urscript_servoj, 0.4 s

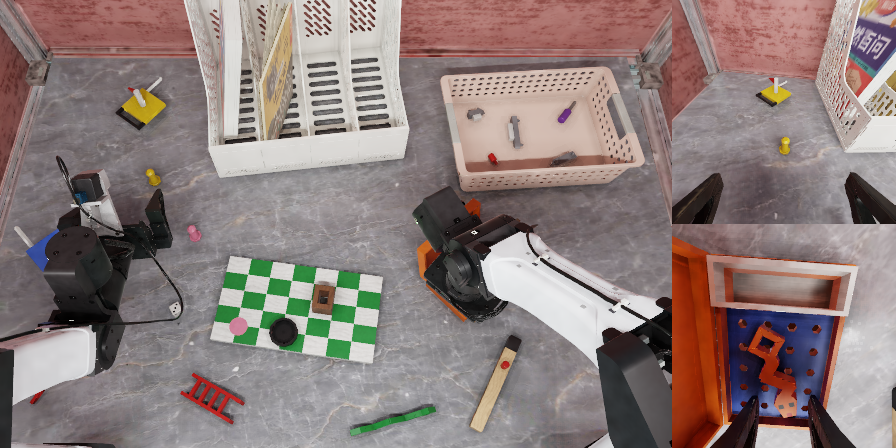R joints 28 99 58 -45 8 71, 278 -185 25, 13 -11 -99, -67 -74 -1, 38. L joints 2 88 20 50 -4 -4, 388 316 105, 95 7 -32, 9 -99 5, 94. Camera 12 -6 847, 42 1 -91, 2 -100 -1
servoj([0.4920, 1.7307, 1.0112, -0.7786, 0.1457, 1.2306]) # right
rq_move(153) # right
servoj([0.0317, 1.5366, 0.3488, 0.8786, -0.0685, -0.0697]) # left
rq_move(0) # left

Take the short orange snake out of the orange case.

servoj([0.4904, 1.7353, 1.0134, -0.7820, 0.1463, 1.2309]) # right
rq_move(170) # right
